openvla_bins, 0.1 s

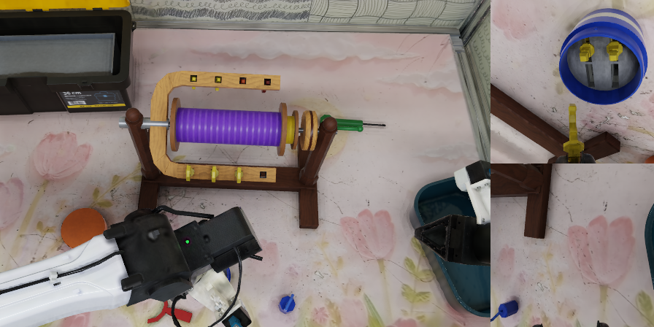R 289 111 732, -54 0 84, 83 15 54, 30. L -69 139 711, 6 11 99, -79 62 -2, 6. Camera 843, 4 -43 -90

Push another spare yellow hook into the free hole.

120 128 125 128 119 131 88 130 125 126 133 138 129 0
